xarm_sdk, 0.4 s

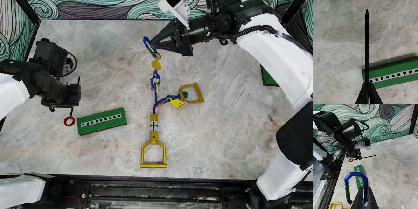R 362 0 294, -8 94 -32, 97 0 -26, 6. L 278 272 115, 23 2 -97, 1 -100 -2, 5. Camera -2 -18 698, 42 3 -91, 2 -100 -2
right.set_servo_cartesian([362.5, 0.4, 294.4, -141.5, -65.7, 53.9])
right.set_gripper_position(53)
left.set_servo_cartesian([277.8, 271.9, 115.0, -178.6, -13.1, 0.0])
left.set_gripper_position(42)

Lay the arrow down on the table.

right.set_servo_cartesian([362.5, 0.3, 294.2, -141.4, -65.6, 53.9])
right.set_gripper_position(0)
left.set_servo_cartesian([243.1, 212.4, 129.7, -180.0, -14.4, -14.0])
left.set_gripper_position(0)
